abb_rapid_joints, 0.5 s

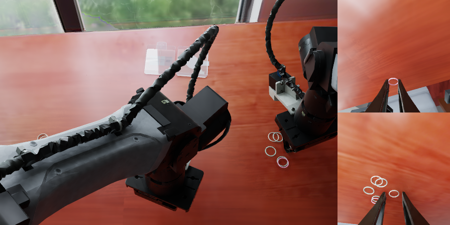R joints -1 108 69 -51 0 -23, 328 -234 13, -1 0 -100, 38 -92 0, 34. L joints -46 102 68 -56 0 -22, 217 7 42, 0 0 -100, -40 -92 0, 19. Camera -1 0 696, 50 0 -87, 0 -100 0
T_ROB_R: MoveAbsJ [-0.7,108.0,68.8,-51.1,0.2,-23.0], vmax, fine, tool0;
T_ROB_R: g_MoveTo 34.4;
T_ROB_L: MoveAbsJ [-45.7,101.8,67.9,-56.2,0.1,-22.3], vmax, fine, tool0;
T_ROB_L: g_MoveTo 19.4;

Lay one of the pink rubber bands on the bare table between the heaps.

T_ROB_R: g_MoveTo 34.9;
T_ROB_L: MoveAbsJ [-46.4,102.1,67.0,-54.9,0.1,-24.2], vmax, fine, tool0;
T_ROB_L: g_MoveTo 16.5;
